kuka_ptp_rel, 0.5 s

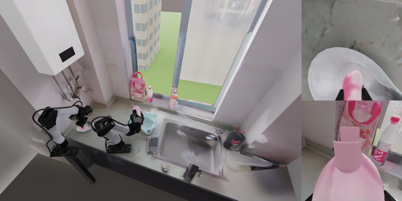R joints -63 69 14 46 -65 -18, 253 -389 190, 100 5 -6, 6 -98 17, 70. L joints -32 94 57 -60 -16 -106, 230 139 64, 6 29 -96, 96 -28 -2, 18. Camera -594 -474 1165, 72 -4 -70, -5 -100 0

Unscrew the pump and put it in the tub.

R: PTP_REL {A1 0.18, A2 7.73, A3 -4.19, A4 7.74, A5 1.03, A6 -0.49}
R: GRIP(30.2)
L: PTP_REL {A1 0.02, A2 -0.18, A3 -0.14, A4 0.26, A5 0.15, A6 0.44}
L: GRIP(33.3)
